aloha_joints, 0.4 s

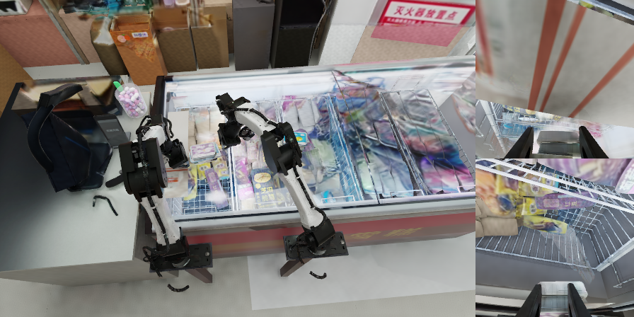R joints 28 146 126 -63 -20 103, 430 62 12, -6 35 -94, -96 -26 -4, 26. L joints 7 115 74 -46 19 -100, 372 221 13, 9 -31 -95, 96 28 0, 44. Camera -165 35 956, 49 -3 -87, -8 -100 -2
[0.123, 2.007, 1.287, -0.797, 0.324, -1.748, 0.47, 0.491, 2.545, 2.198, -1.102, -0.343, 1.805, 0.27]

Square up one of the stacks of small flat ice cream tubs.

[0.116, 2.011, 1.265, -0.727, 0.355, -1.740, 0.30, 0.503, 2.554, 2.200, -1.090, -0.342, 1.820, 0.28]
